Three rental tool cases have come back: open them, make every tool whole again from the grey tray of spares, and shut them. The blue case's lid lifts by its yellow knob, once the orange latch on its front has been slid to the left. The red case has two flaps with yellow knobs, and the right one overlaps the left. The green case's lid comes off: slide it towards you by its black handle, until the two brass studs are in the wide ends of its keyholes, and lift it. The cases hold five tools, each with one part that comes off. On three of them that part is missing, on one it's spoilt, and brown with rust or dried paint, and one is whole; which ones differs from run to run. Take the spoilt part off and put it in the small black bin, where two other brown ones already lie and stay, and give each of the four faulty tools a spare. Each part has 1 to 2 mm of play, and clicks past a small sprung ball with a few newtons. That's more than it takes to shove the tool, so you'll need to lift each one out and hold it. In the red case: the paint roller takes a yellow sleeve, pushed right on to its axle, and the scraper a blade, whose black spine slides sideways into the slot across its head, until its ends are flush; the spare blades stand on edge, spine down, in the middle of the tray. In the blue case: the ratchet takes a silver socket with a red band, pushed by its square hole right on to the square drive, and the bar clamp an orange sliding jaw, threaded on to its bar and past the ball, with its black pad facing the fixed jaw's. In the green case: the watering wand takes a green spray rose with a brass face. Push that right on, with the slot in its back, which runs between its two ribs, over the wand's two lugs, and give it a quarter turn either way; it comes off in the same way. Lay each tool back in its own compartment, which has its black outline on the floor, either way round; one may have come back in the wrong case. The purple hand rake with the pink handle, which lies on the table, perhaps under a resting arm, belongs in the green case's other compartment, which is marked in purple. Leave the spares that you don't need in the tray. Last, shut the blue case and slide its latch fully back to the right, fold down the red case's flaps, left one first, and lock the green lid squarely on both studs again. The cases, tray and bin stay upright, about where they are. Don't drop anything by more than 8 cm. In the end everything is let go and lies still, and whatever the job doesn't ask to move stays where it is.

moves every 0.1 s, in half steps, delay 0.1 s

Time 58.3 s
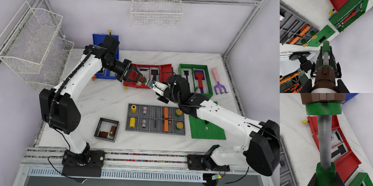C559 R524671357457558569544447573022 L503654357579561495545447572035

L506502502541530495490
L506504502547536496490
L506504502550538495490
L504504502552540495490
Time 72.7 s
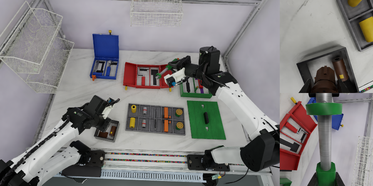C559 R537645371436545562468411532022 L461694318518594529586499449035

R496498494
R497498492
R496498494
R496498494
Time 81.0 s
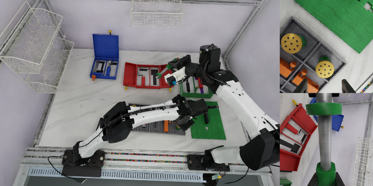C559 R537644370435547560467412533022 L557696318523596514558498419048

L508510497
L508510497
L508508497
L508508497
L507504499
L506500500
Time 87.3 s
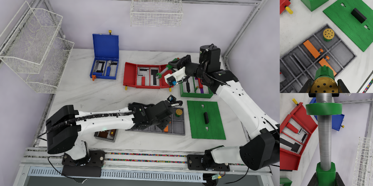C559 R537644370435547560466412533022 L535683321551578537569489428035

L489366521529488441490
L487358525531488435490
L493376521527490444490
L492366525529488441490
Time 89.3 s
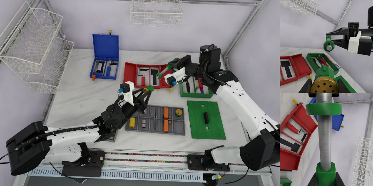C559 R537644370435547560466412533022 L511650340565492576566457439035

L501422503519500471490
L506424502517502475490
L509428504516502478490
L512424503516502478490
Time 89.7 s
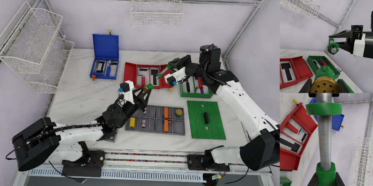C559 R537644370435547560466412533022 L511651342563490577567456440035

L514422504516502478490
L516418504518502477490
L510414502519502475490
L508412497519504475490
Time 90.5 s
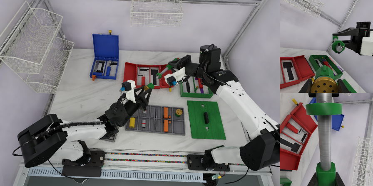C559 R537644370435547560466412533022 L512652345562491578568456441035

L506418490516504478490
L502444490512504486490
L499470491508504492490
L500486494
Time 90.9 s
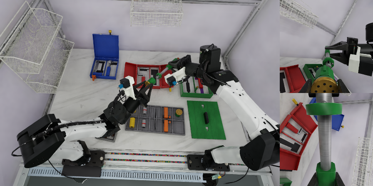C559 R537644370435547560466412533022 L513643345561480577563454438035

L502496496
hold
hold
hold
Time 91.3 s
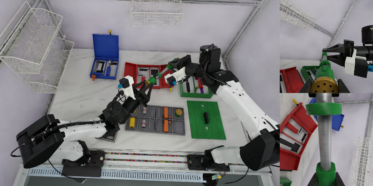C559 R537644370435547560466412533022 L513641344562478576562454436035

L500504500
L500504500
R493498497 L500504500
R487496495502496501490 L502506501
R483494493 L502506501
R485494494502496501490 L502506501
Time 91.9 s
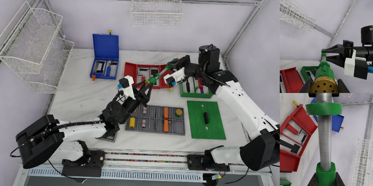C559 R536644370434547559466412532022 L513641344562478576562454436035

R484494491 L502506501
R486494492502496501490 L500504500
R492494494
R493494497
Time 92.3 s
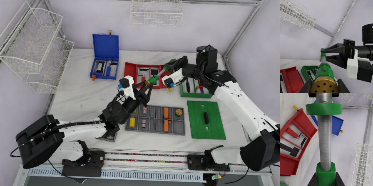C559 R533644368433547557465412531022 L513641344562479576562454436035

R490494494502498501490
R490494494
R496494498
R502496501
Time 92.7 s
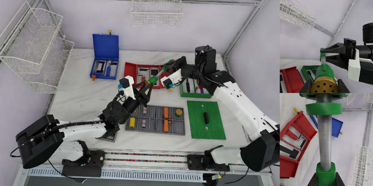C559 R531643367432547556464412530022 L513641344562479576562454436035

R501496503
R501496503
R501496503
R501496503
R501496503
R502496501
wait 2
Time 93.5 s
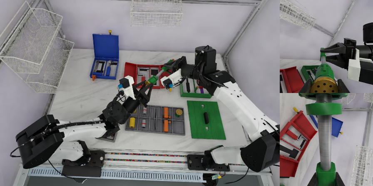C559 R531643367432547557464412530022 L513641344562479576562454436035

L505498504500492500490
L508496506500484500490
L510500513500486500490
L509504519500492500490
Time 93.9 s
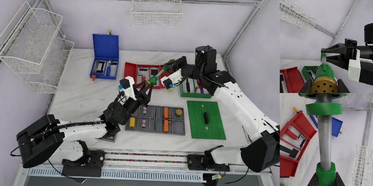C559 R531643367432546557465411530022 L513641344560479577564454438035

L507510520499498502490
R499504502 L505510515
L506508511
L507508509
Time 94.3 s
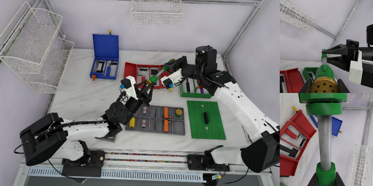C559 R532642367433546558465411530022 L514641345558478579565454440035

L507508509
R498504499 L507510509
R498504499 L507510509
R498504499 L508510508
R496506498 L506510507
R493506495 L505510504
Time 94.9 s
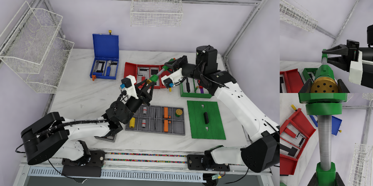C559 R532642368433546559465411530022 L514641346558478579565454439035

R493506495 L504510502
R493504495 L502510501
R493504495 L502508501
R493502495 L502508501
R493504495 L502508501
R493502495 L502506501
R493502495 L502506501
R495500496 L502506501
R495500496 L502504501
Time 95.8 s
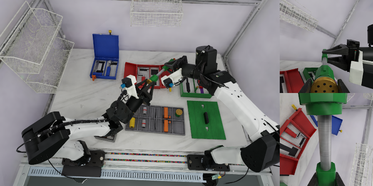C559 R532643368433546558465411530022 L515641346558478579565454439035

R495500496 L503504499
R496498494
R496498494
R496498494 L500500496500504500490
R496498494 L499498491500508500490
R496498494 L499500497500508500490
R495498496 L499502502502508501490
R495498496 L500504506502508501490
R494498493 L498504504
R494500493 L499504502
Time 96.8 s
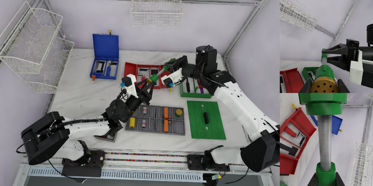C559 R532643368434546559465411530022 L515641347560479577564454438035

R492500492 L499504502
R493500491 L497504501
R493500491 L497504501
R493500491 L497504501
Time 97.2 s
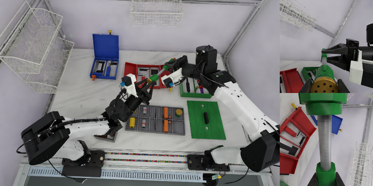C559 R533643368434546559465411530022 L515641347561478576563455437035

R493500491 L497504501
R493500491 L497504501
R493500491 L497504501
R493500491 L497504501
R493500491 L497504501
R493500491 L498504499
R493500491 L497504501
R493500491 L493506495498492504490
R493500491 L487508490497486507490
R493500491 L484504487497484507490
R492498492 L478500484498484506490
R497496497 L480494481499490502490
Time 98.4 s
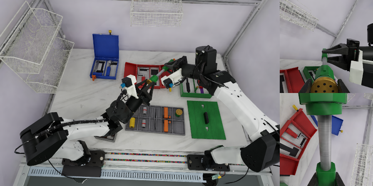C559 R532643367433547558465412531022 L514641346558480579566454440035

L483490478503494499490
R503498503 L485492483
R506498507 L486494486
R508498508 L489496495
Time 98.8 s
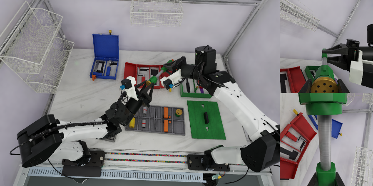C559 R530643366431546555465411530022 L514641344557481580567454442035

R508498508 L491498501504502500490
R508498508 L493498506505504498490
R508498508 L497500507505506498490
R508498508 L498500506505506498490
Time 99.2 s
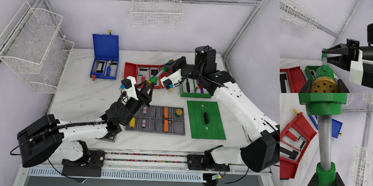C559 R531643367431546556465411530022 L514641345557481580567455441035

R505496504 L497498503503504497490
R502496501 L496498500
L494498498
L494496498
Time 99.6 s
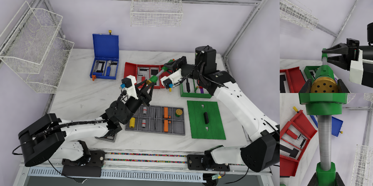C559 R531643367433547557465412531022 L514641345559481579566455440035

L494496498
L494496498
L494498498
L494498498
L494498498
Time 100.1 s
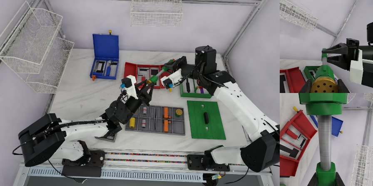C559 R531643367432547557465412530022 L514641345559480578566455439035

L496498498
L496498500
L496498500
L496498500
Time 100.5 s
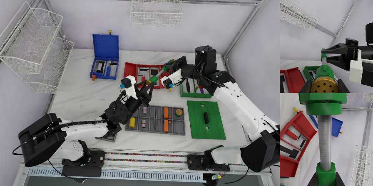C559 R531643367432546557465411530022 L514641345559479578565455439035

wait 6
L503498499512500514490
L508498497524502525490
L510498498532502537490
L512500496538502544490
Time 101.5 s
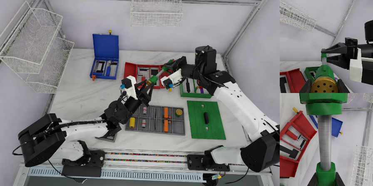C559 R531643367432546557465411530022 L514641345560479577567462436035

L512502496541500547490
L510504496540500549490
L510506496540502549490
L510510496539502551490
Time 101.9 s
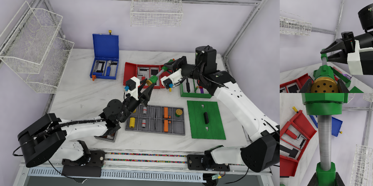C559 R531643367432546557465411530022 L514641345564478574572484433035

L511510494539502551490
L510512496538502550490
L510514496538502550490
L510514496538502550490
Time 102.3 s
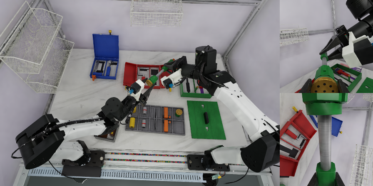C559 R531643367432546557465411530022 L514641345569479569572516432035

L510516496538502550490
L510516498536502549490
L510516498536500549490
L512516498536500549490
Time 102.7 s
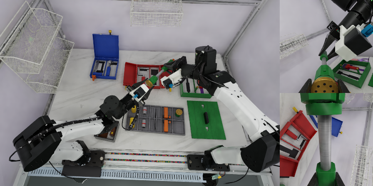C559 R531643367432546557465411530022 L514641344574481565566542437035

L511516500535500551490
R502498505 L512516503535500551490
R502498505 L510516502535500551490
R502498505 L510516502535500551490
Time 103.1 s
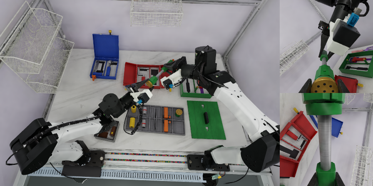C559 R531643367432547556464412530022 L514641344577484562556563446035

R500498504 L509516504533500551490
R500498504 L509516504533500551490
R500498504 L507506505531500541490
R500498504 L503496508526498532490
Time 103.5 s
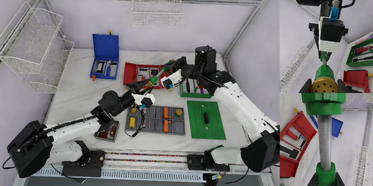C559 R531643367432547556464412530022 L515641344580490559539583461035

R501498503 L503496508517498522490
L501496507509498515490
L502498505505498509490
L502498505
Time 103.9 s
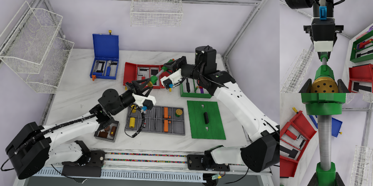C559 R531643367432546557465411530022 L515641344581492559531590469035

L502498505
L502498505
L502498505
L500498504
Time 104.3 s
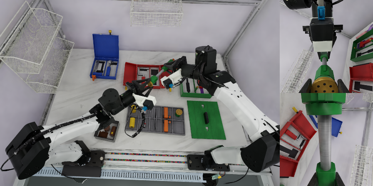C559 R531643367432546557465411530022 L515641344581493559529591470035

hold
hold
hold
L499498502498500499515
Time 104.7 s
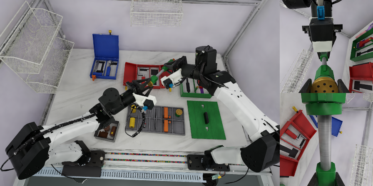C559 R531643367432546557465411530022 L515641344581494559529591470035

L499498502500500500515
L499498502500500500514
L503488497
L504484495504502495500
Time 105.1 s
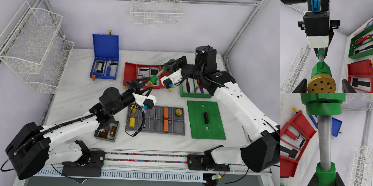C559 R531643367432546557465411530022 L515643345580497560527591469049

L504484495504502495500
L480488481504500491500
L455492466505498489500
R512506512494514504490 L457496469504498491500
R524512521485530509490 L472500478501498492500
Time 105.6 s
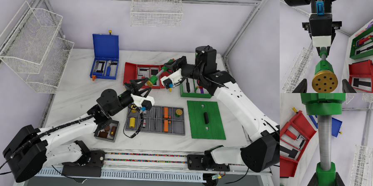C559 R531643367432546557465411530022 L512641343580494560529591470049

R537524526479542513490 L490504494
R546538525472550514490 L494516498
R553550524470554514490 L496520498
R555554523468556515490 L497520497
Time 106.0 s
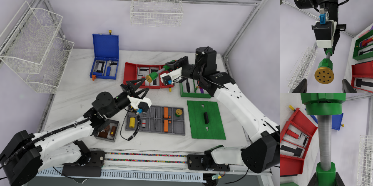C559 R534645369438547563477413543022 L510639342579490561532590472049

R557554524468558515490 L490522513487490490487
R558552522468558515490 L484520528481480479487
R558554522469558513490 L485530546470472473493
R560560518467558512490 L488540556464468472500
